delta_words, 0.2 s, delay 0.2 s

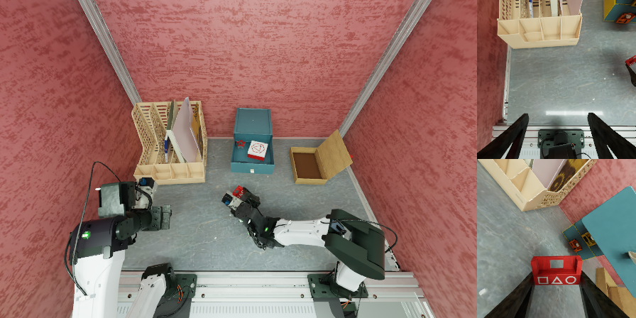R 17 694 357, -27 36 89, 59 -67 45, 59. L -262 565 224, 0 86 51, 100 0 0, 88. Camera 799, 1 78 63, 100 -1 0

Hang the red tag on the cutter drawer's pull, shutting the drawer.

R right 19 up 52 away 4 tipaway 12 cw 12 tipleft 24 close 41 L right 0 tipaway 0 open 1
